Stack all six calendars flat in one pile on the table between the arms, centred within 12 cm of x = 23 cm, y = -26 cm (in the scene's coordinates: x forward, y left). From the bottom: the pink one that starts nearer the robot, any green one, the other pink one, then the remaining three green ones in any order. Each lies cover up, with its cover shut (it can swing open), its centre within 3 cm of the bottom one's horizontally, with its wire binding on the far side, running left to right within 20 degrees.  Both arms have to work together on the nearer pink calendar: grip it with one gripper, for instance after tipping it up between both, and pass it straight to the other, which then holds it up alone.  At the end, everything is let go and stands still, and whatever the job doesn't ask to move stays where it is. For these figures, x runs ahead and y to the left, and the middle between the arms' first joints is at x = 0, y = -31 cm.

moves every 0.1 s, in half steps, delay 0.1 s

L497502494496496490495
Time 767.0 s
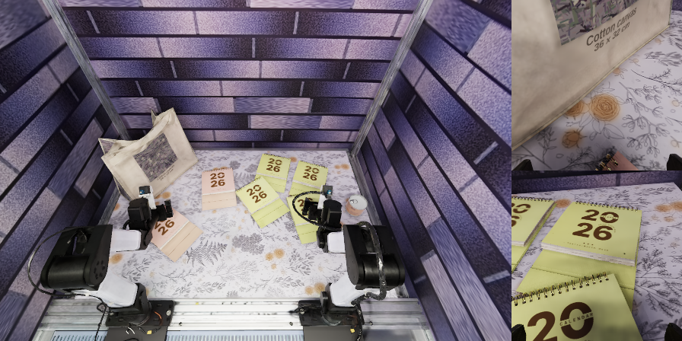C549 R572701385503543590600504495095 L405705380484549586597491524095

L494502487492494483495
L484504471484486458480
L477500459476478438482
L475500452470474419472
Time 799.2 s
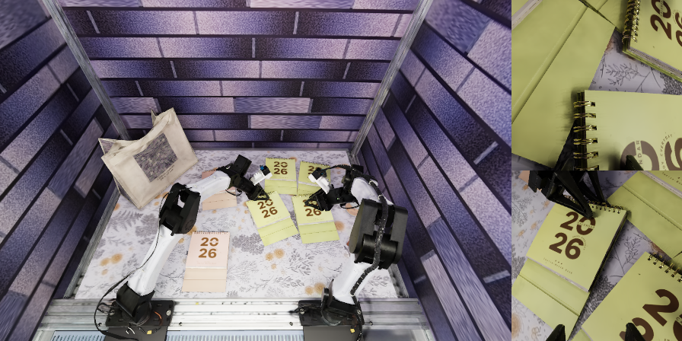C549 R558691378430568524558534573041 L516715397576565499537456418036

L481510517500492506500
L481512517500492506500
L482510516500492506500
L485510513501494504500
L485510513501494504500
L487510512501494504500
L488508511500494503500
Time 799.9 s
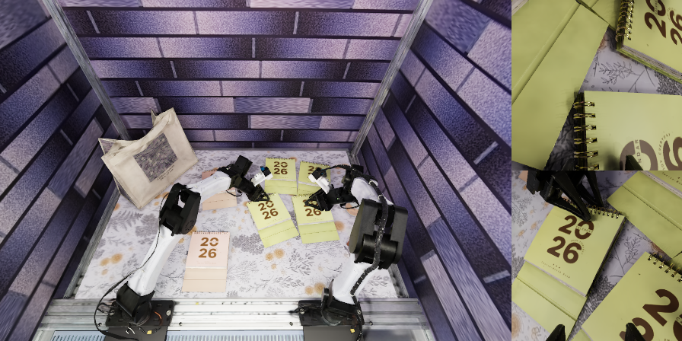C549 R558691378430568524559534573041 L516715396576565498537455418036

L488508511
L491508511
L492508510
L494508508
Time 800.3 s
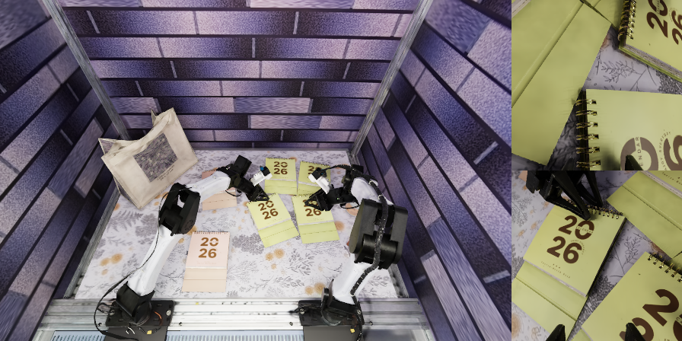C549 R558691378430568524559534573041 L516715396576565499538455419035

L494508508
L494508508
L494508508
L495508507
L497508506
L500508503
L499508501
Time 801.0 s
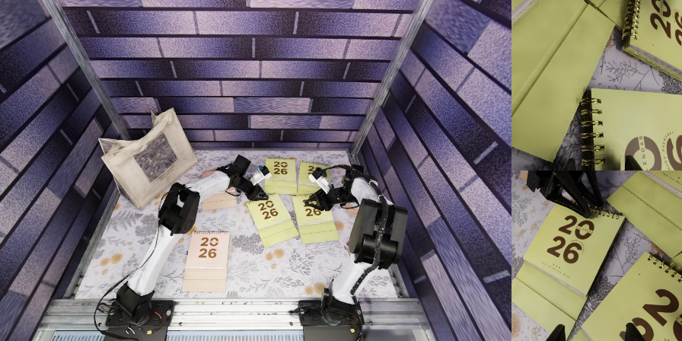C549 R558691378430568524558534573041 L515715397576565500538455419035

L499508501
L499508501
L499508501
L499508501
L499508501
L499508501
L499508501
L499508501
L503506494500498503495
L506504489500496503495
L506508486496496501493
L508512482492498500495
L512512478486500496492
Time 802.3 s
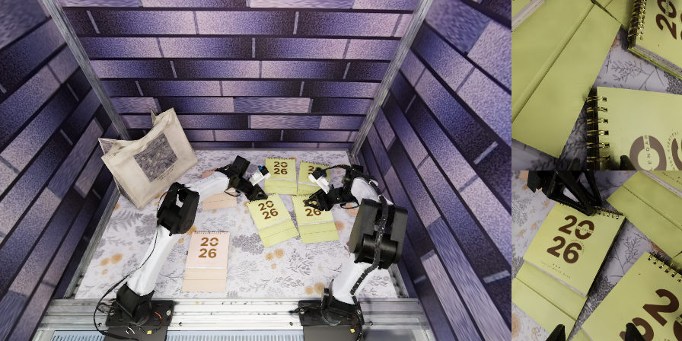C549 R558691378430568524558535573041 L515715398576565503541456420027

L514512474483504496495
L516510470479506495493
L517510468476506492495
L518510470479508492491
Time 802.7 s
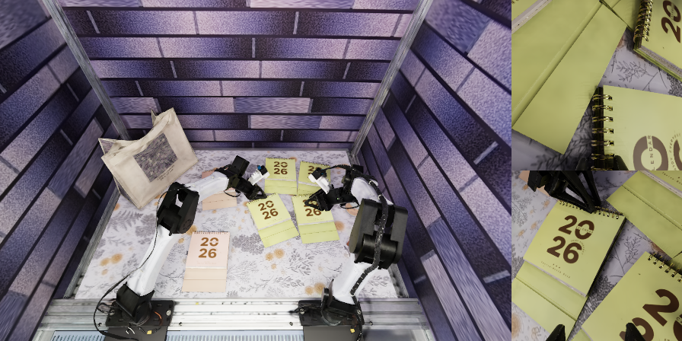C549 R558691378430568524558535573041 L514716398576565503543453423018

L518510473485508492493
L521512473489510494485
L521512473490510495485
L521510473490510495486
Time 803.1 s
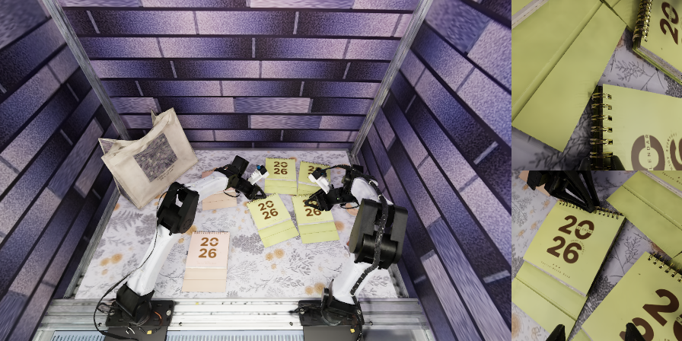C549 R558691378430568524558535573041 L514716398576565501544450425016

L521510473489510494490
L518510475490510495490
L515510478493508495490
L515510478494508497490
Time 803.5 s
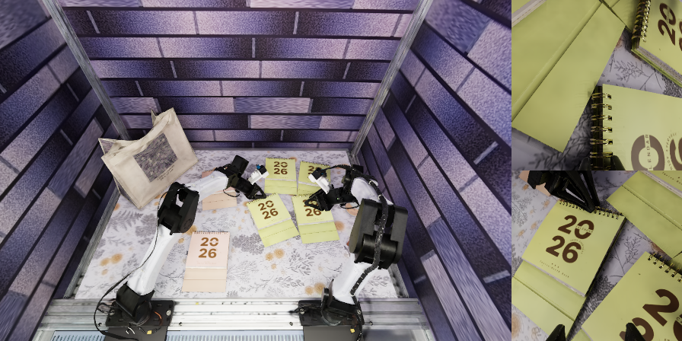C549 R558691378430568524558535573041 L514716398577564499542448426015

L515496478496506498490
L514482479497506497490
L514454479497506497490
L514428479497506497490
L514420479497506497490
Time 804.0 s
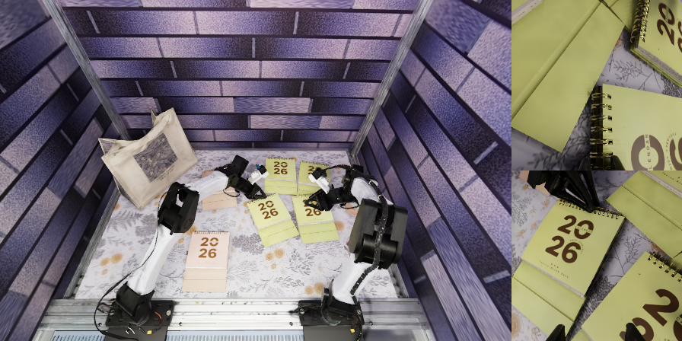C549 R558691378430568524558535573041 L514715397577564498542447427015

L515412487502506496490
L516414499509504492490
L518414508513504488490
L519416515516504485490
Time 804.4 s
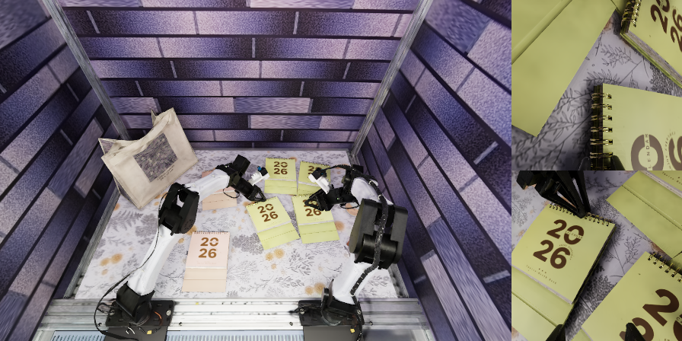C549 R558691378430568524558535573041 L513715393574567492544443431015

L519418515516504485490
L520418517518504487490
L522418518519504485490
L522422518519504485490
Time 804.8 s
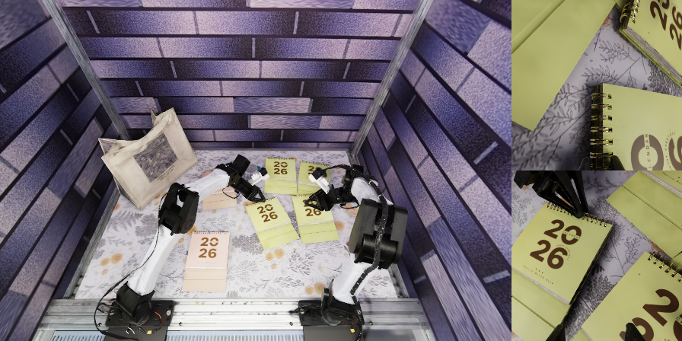C549 R558691378430568524558535573041 L513714392573568490545442432015

L519428518519502485490
L515436516516502485490
L512444513513502488490
L508460509510502491490
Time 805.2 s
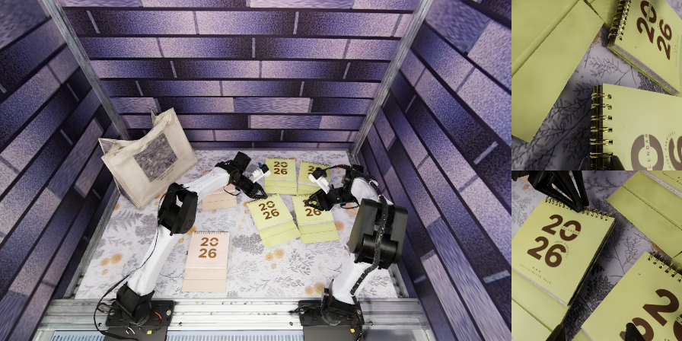C549 R558691378430568524558535573041 L515708394575566494543445428015

L506482503503502494490
hold
L500506497
L499506499
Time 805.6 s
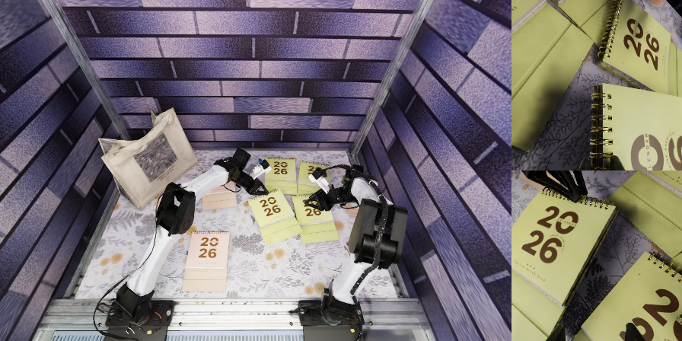C549 R558691378430568524558535573041 L516704395577564496540446426015

L499508499
L499508499
L499508499
L499510499
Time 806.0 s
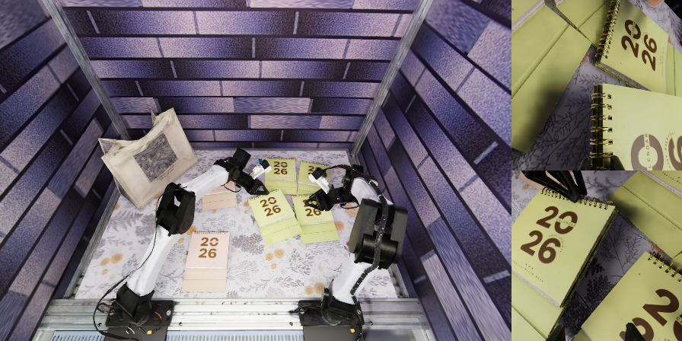C549 R558691378430568524558535573041 L516704395577563495540446426015

L499510499
L499510499
L499510499
L484510488499502501490
L469510477499506501490
L432512446500514503490
L400498426504520502490
L374478415510526499490
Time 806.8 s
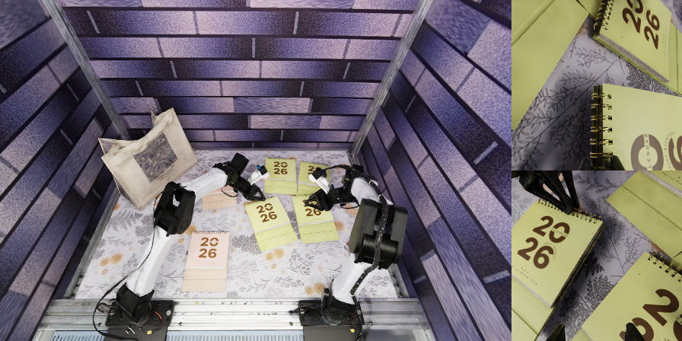C549 R558691378430568524558535573041 L510709388575565489538444427015

L366468411514530495490
L365476401512534495490
L364492389509536498490
L363504379503536500490
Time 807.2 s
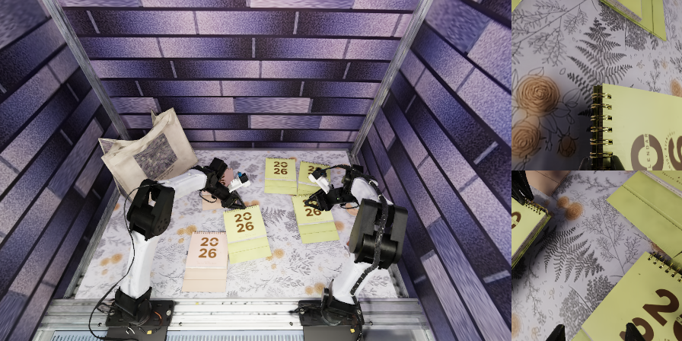C549 R558691378430568524559535573041 L489706377574566484528448419015

L360506373501538501490
L380508385500534500490
L398512396499530501490
L437524422497522503490
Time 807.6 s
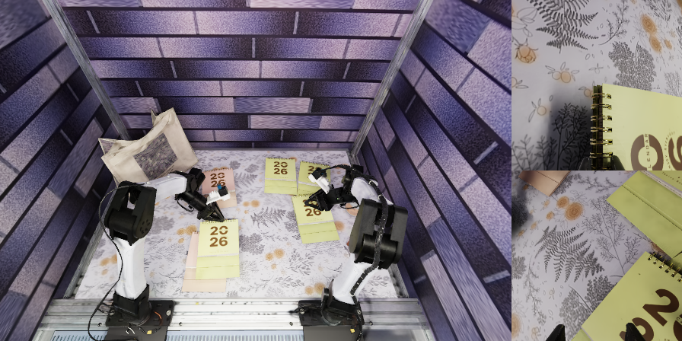C549 R558691378430568524559535573041 L469707364572566476516452414015

L463534442493516504490
L479534457493510507490
L483534464488506508490
L483532464487504509490
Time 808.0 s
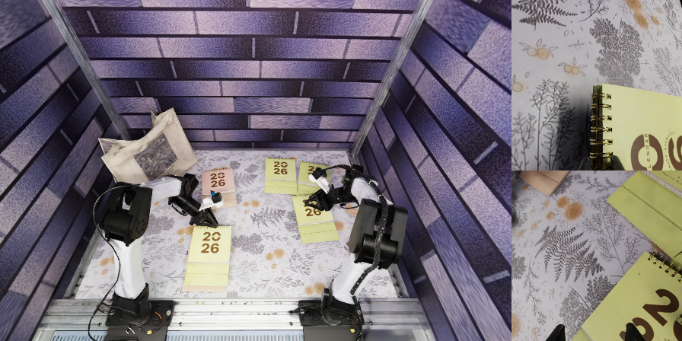C549 R558691378430568524559535573041 L465709359571565474509455411015

L485530468487502509490
L485530468487502509490
L485528468487502509490
L485528468487502509490
L485528468487502509490
L486526472490502509490
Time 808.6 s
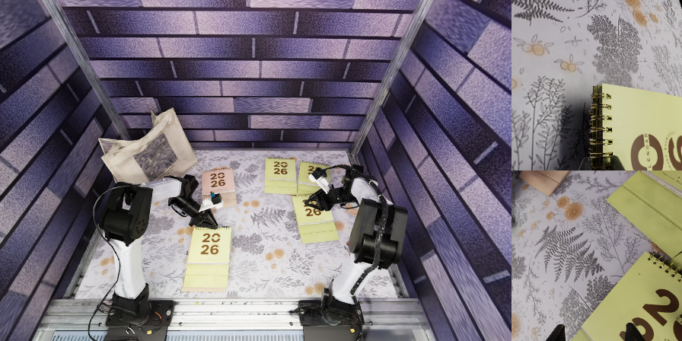C549 R558691378430568524559535573041 L465709358571565473509453412015

L490518482491502508490
L491514490495502507490
L492512491497502506490
L493508495
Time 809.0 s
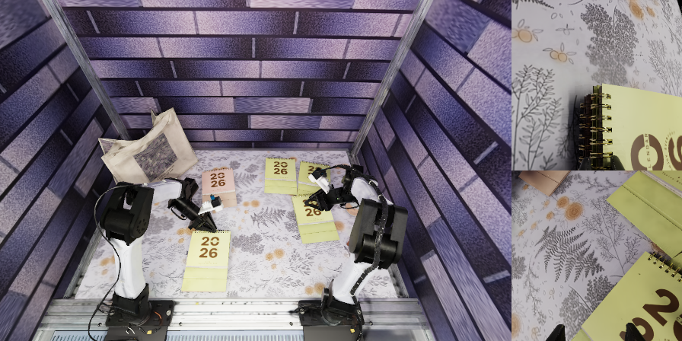C549 R558691378430568524559535573041 L464711356570565470509450414015

L494508497
L494506500
L494506500
L496504501
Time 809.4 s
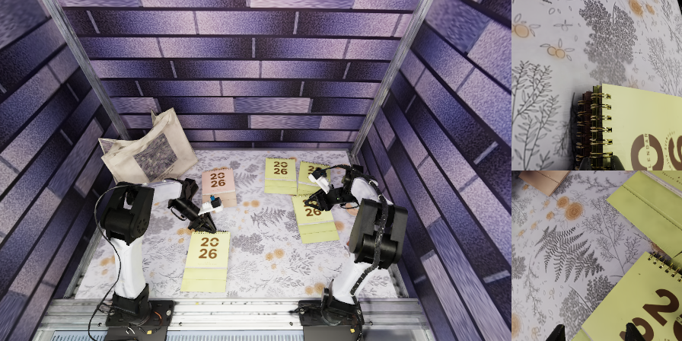C549 R558691378430568524559535573041 L463711355569565469510449415015

L497504503
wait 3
L499500501501502501514
L499498501501502501508
L498494504501500501518
L504482507499498499510
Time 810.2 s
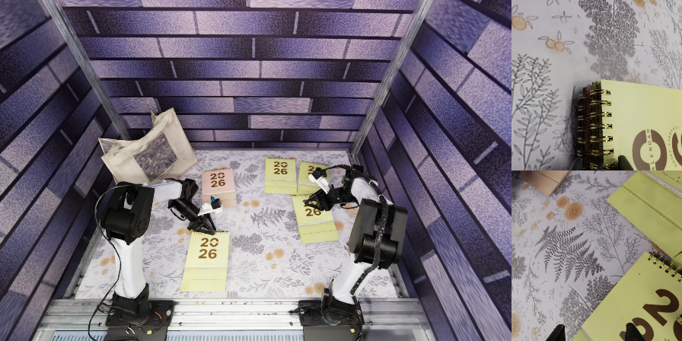C549 R558691378430568524559535573041 L462713355567567469508451413027

L505470512497496497514
L508454515496496496508
L510442518495494494500
L512432519493494493500
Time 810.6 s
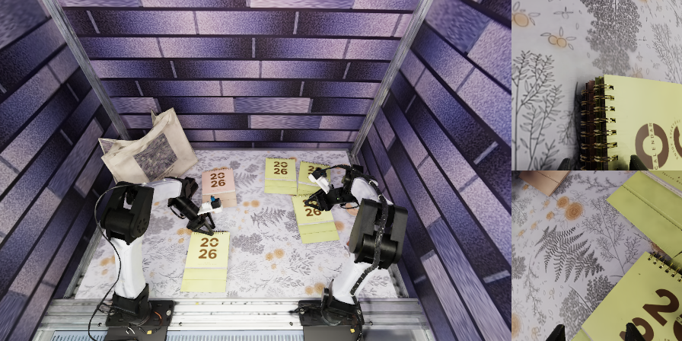C549 R558691378430568524559535573041 L462712356565569469508453412042

L507432537495472494505
L500434557499452496505
L493444579503426497510
L492450599510408499508
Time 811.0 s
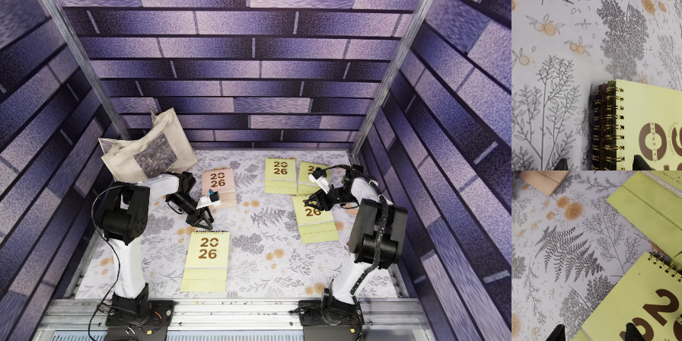C549 R558691378430568524559535573041 L460708361566571476518453414048

L494458613514398498511
L495464626516394497507
L495464637520392495510
L490458644523390495507
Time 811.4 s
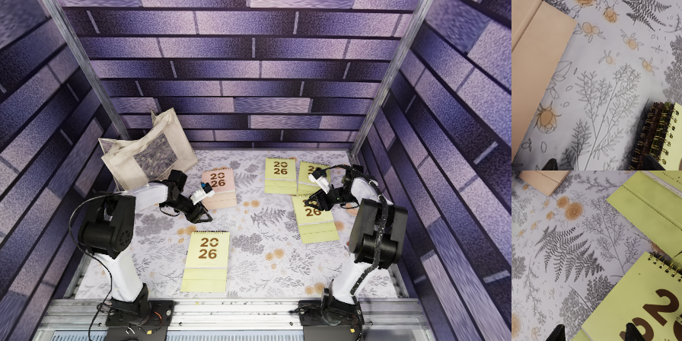C549 R558691378430568524559535573041 L456709370563577509558460429062

L490452644526390496511
L490446644530390494507
L488444638531392493510
L484444634531392493507
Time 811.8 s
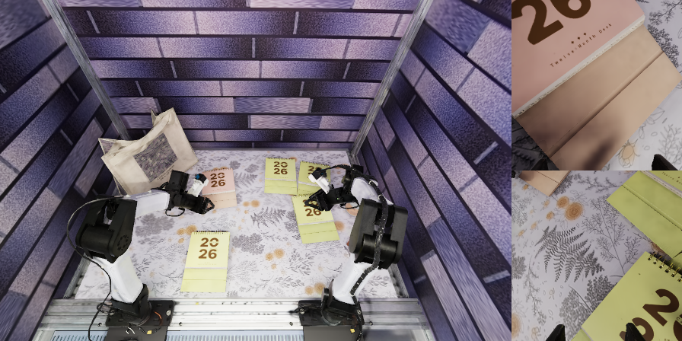C549 R558691378430568524559535573041 L452711386542580543589472464075

L481452619529402490508
L485458608526412490505
L491454589525432488500
L498448572523448487500
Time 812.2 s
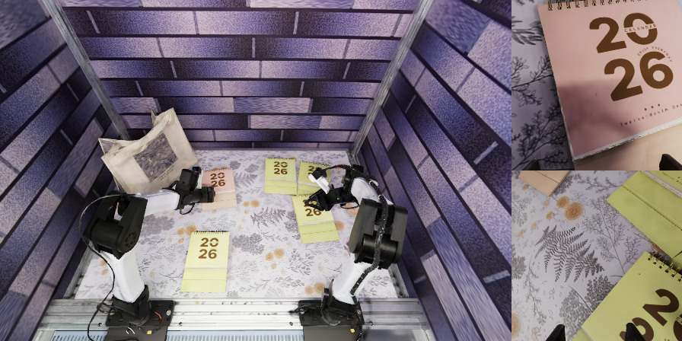C549 R558691378430568524559535573041 L449712398513578561598481503085

L506448551521466484500
L514452539519480483500
L520456531516490482500
L526458528516494482500
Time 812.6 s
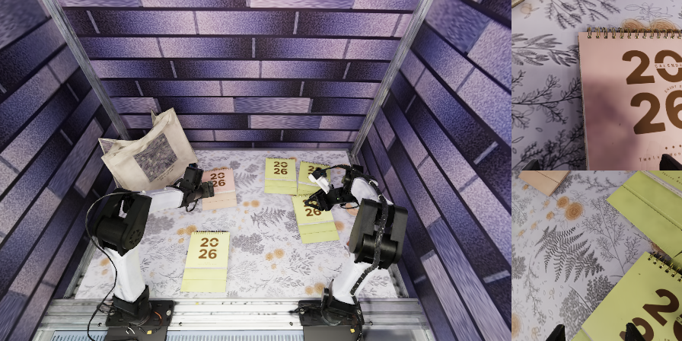C549 R558691378430568524559535573041 L447711402502575566597483518085

L527458527514496482500
L527460527514496482500
L524462524513498485500
L519472515509500489500
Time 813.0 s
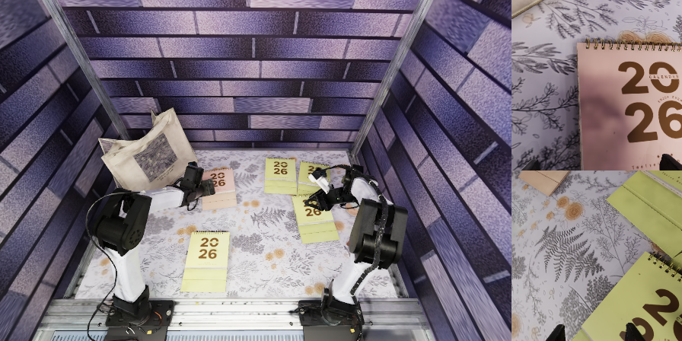C549 R558691378430568524559535573041 L448708404502573568596479519085

L512484508505502493500
L508490503
L506492500
L503494500
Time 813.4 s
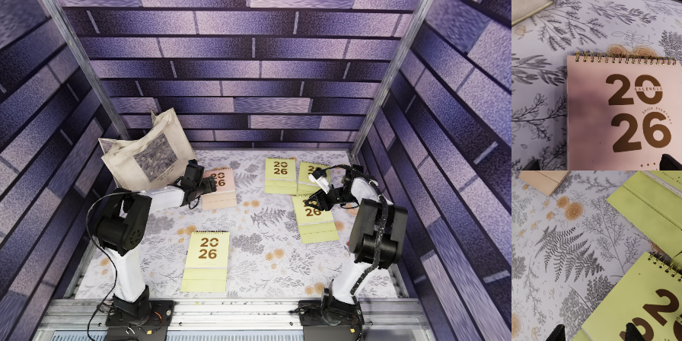C549 R558691378430568524559535573042 L450706406505571570595475519085

L501496499
L500496500
L499496499
L499496499
L499496499
L499496499
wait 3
L494510497
L492526494500498500500
L488542492
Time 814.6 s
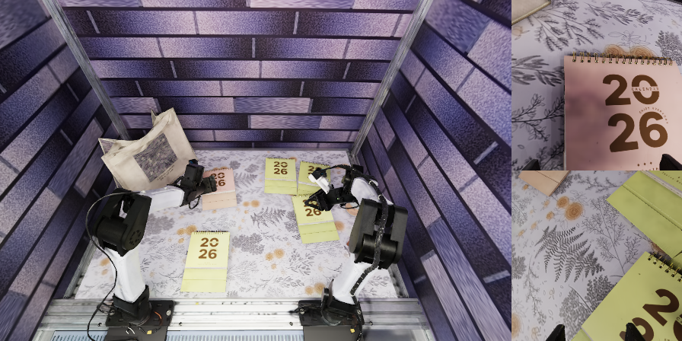C549 R558691378430568524559535573042 L450706406506570571595474519085

L484558488499496501500
L495560491
L507558496
L517552498
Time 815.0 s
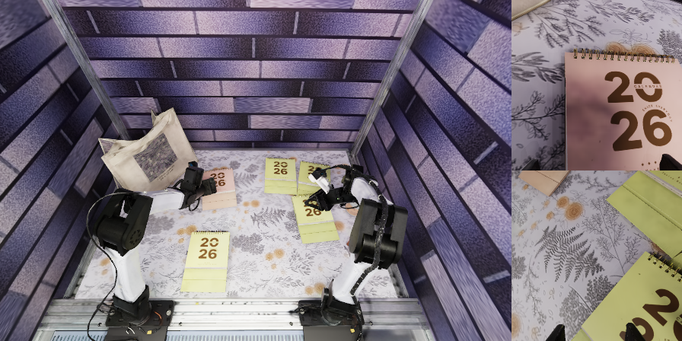C549 R558691378430568524559535573042 L450708406506569572595473518085

L523546498494496503500
L532532503496490501500
L536522510499482501500
L543524512497472503500
